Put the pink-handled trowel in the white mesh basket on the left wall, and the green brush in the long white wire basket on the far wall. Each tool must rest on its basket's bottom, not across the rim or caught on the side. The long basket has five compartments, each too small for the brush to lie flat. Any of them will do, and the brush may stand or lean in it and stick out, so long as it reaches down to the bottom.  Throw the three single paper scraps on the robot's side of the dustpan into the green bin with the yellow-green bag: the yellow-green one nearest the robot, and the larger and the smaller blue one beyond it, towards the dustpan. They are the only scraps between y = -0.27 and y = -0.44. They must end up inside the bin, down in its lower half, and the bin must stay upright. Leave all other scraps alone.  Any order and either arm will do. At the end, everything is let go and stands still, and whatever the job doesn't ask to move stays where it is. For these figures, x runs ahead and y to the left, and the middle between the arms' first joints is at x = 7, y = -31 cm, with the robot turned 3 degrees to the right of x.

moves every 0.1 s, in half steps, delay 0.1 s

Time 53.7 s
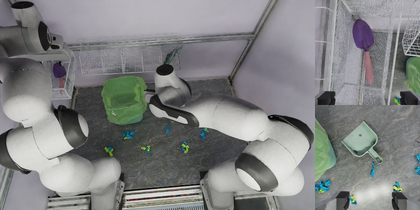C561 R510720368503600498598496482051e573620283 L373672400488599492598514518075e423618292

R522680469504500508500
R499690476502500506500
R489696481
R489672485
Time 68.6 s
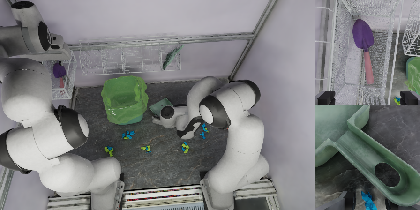C561 R517783369508598516596497473030e559637330 L373672400488599492598514518075e423618292

R496500502498502500507
hold
hold
hold
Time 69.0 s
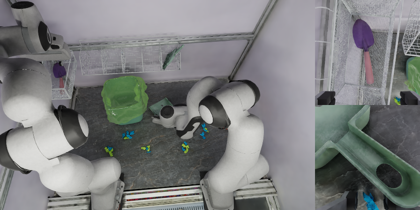C561 R516783370508598516596497472031e559638330 L373672400488599492598514518075e423618292

hold
hold
hold
hold
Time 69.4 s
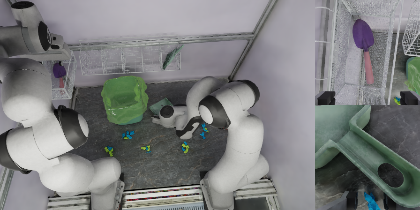C561 R516783370508599515596497472031e559638330 L373672400488599492598514518075e423618292

hold
hold
hold
R504500500500500500495
R504500500500500500495
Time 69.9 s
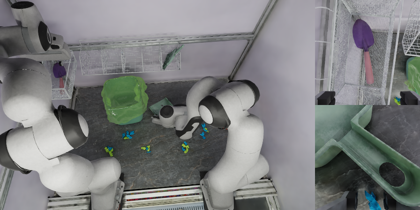C561 R516783369507599515596497472031e559638330 L373672400488599492598514518075e423618292

R504500500500500500494
R502500500500500500494
R502500498502500500494
R500500498502500500494
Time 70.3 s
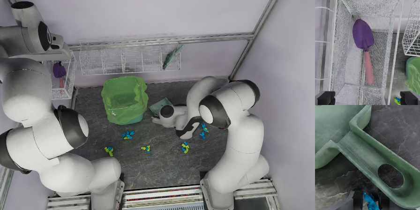C561 R516783370507599515596497472017e559638330 L373672400488599492598514518075e423618292

R500500498502500500494
R500500498502500500495
R500500498502500500495
R500500498500500500495
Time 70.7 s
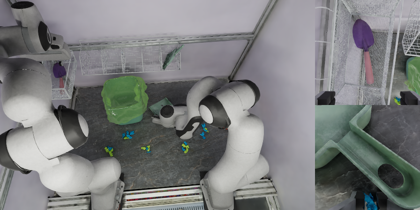C561 R516783370507599515596497473014e559638330 L373672400488599492598514518075e423618292

R500498498500502500495
R500498500500502500507
R489468483
R480438467
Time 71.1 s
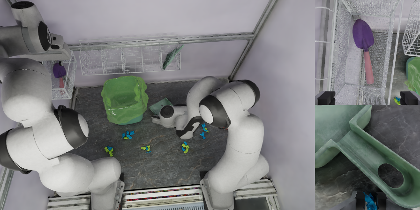C561 R516783370507599515596497473013e559637329 L373672400488599492598514518075e423618292

R474394458500504500500
R481358457498504500500
R502332474498504500500
R523322489498506500500
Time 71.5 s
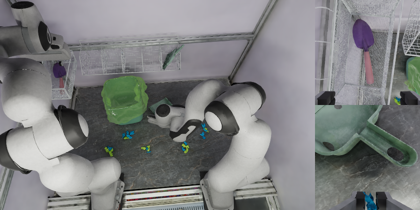C561 R509772365506599513595498469013e562631320 L373672400488599492598514518075e423618292

R542320508500506500500
R551320519500508500500
R544318529498508500500
R534318534496508502500
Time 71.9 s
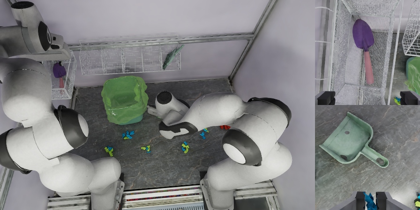C561 R511747367506599510593498463013e568622297 L373672400488599492598514518075e423618292

R497326544494508506500
R465336552492508508500
R417366555489508509500
R382392559487508509500
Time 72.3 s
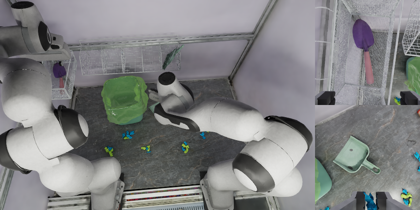C561 R512721375506599510590499457013e571620283 L373672400488599492598514518075e423618292

R348430559485510509500
R326460562483512509500
R314490565484512507500
R310506567484512507500
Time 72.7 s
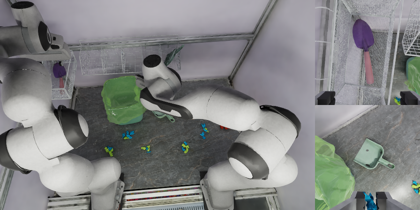C561 R493708381503600508588501452013e568621293 L373672400488599492598514518075e423618292

R312518567484512505500
R314520565486510505500
R338518556488506503500
R363514548490504503500
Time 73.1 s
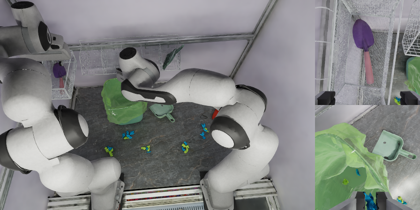C561 R467709389501600504585501447013e559629314 L373672400488599492598514518075e423618292

R410510537492502502539
R446506527494500502539
R473500518496500502526
R487494511496500500505
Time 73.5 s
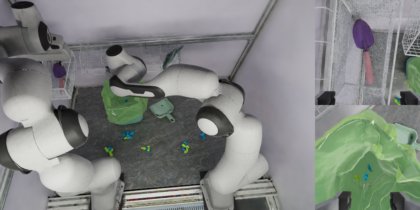C561 R455712393500600501584500446050e551637324 L373672400488599492598514518075e423618292

R492492506
R492490504
R492492504
R492494502
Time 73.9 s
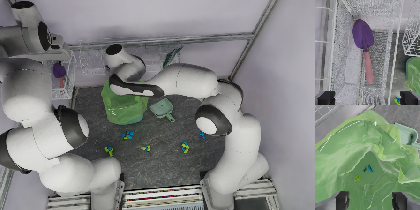C561 R454712394500600500583500445051e550638326 L373672400488599492598514518075e423618292

R492496502
R494498502
hold
hold
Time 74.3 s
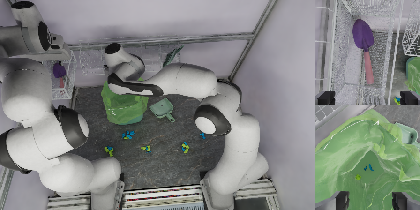C561 R453712394500600500584499445051e550638326 L373672400488599492598514518075e423618292

hold
hold
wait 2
R537492488502498500506
R571484478502498500506
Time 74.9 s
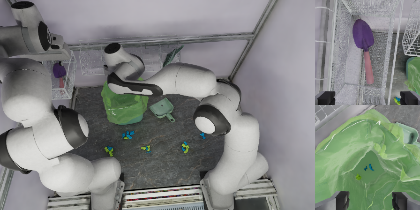C561 R453712394500600499584499445052e550638326 L373672400488599492598514518075e423618292

R622478463502498500514
R663474448500500502510
R690478437502502504515
R703488430504502504510
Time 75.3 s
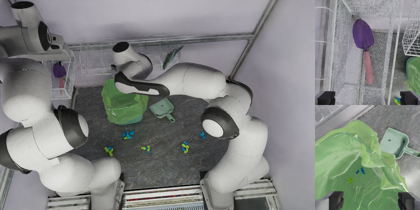C561 R466709393502600498585497447067e556632319 L373672400488599492598514518075e423618292

R709502428506504504510
R709512428506504504500
R710518432506504504500
R708522434508504504500
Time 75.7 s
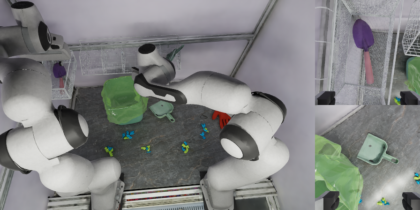C561 R493708386502600497585497448076e567623300 L373672400488599492598514518075e423618292

R702522438508506504500
R694522437508506504500
R664520444508506506500
R635518450508504506500
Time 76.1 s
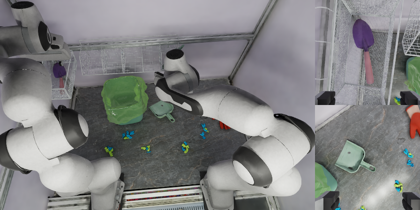C561 R521709380503600496585496448076e573620282 L373672400488599492598514518075e423618292

R586516463508504506500
R550514473508504506500
R523514479508504506500
R513514485506504506500
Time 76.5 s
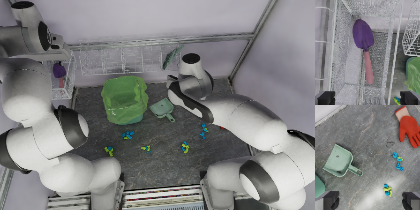C561 R533710376503600498585496448076e576620273 L373672400488599492598514518075e423618292

R509514488506504506500
R509512488506506506500
R511510491504504504500
R508506492
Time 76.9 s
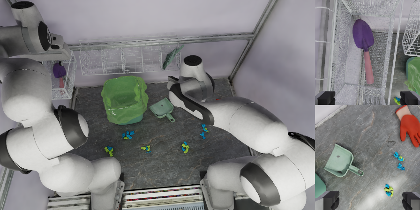C561 R534711376501600499585499447076e577620271 L373672400488599492598514518075e423618292

R506502496
hold
hold
hold
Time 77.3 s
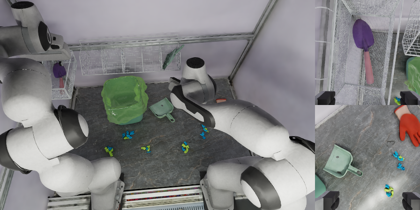C561 R535711375500600500584500446076e577621269 L373672400488599492598514518075e423618292

hold
hold
hold
hold
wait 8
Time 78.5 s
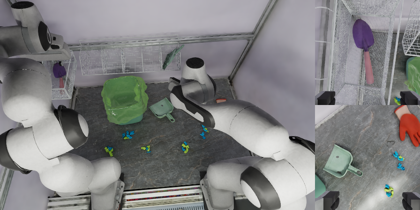C561 R535711375500600500584500446076e577621269 L373672400488599492598514518075e423618292

hold
hold
hold
hold
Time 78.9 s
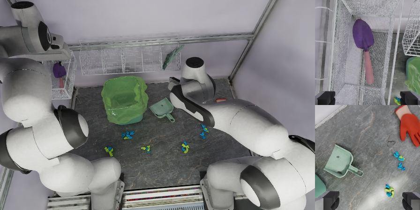C561 R535711375500600500584500446076e576621270 L373672400488599492598514518075e423618292

hold
hold
hold
hold
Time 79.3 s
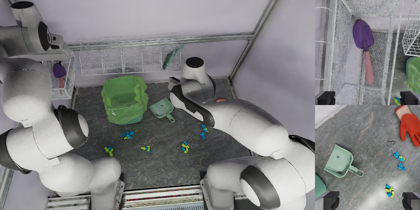C561 R535711375500600500584500446076e576621270 L373672400488599492598514518075e423618292

done
